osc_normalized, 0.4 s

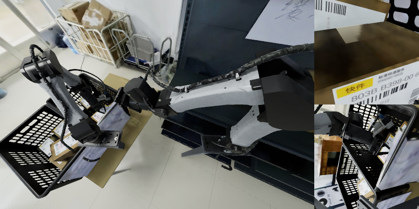R 155 180 147, 35 80 -50, 6 -55 -83, 92. L 224 449 -140, -29 -30 -91, -49 -77 41, 87. Camera -84 -4 552, 48 5 -88, 5 -100 -3

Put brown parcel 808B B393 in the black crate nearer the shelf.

[0.000, 0.000, 0.000, 0.000, 0.000, 0.000, -1.00, 0.056, 0.039, 0.169, 0.005, 0.001, -0.010, -0.86]
